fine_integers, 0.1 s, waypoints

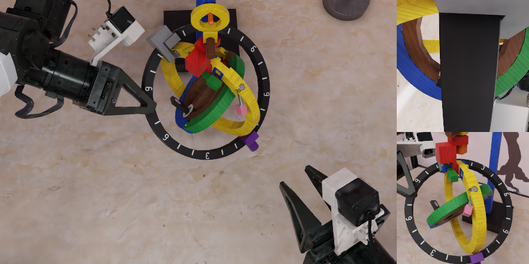R 154 -125 293, 85 51 -17, 51 -86 0, 36. L 294 78 225, -13 -85 -51, -45 -41 80, 16. Camera -6 -1 845, 39 0 -92, 0 -100 0
15440,-12547,29332,-20908,-5834,-17674,3607,29432,7797,22454,20341,-5609,1447,1579

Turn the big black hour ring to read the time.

15407,-12534,29351,-20883,-5815,-17758,3584,29552,7762,23083,21005,-5058,809,0
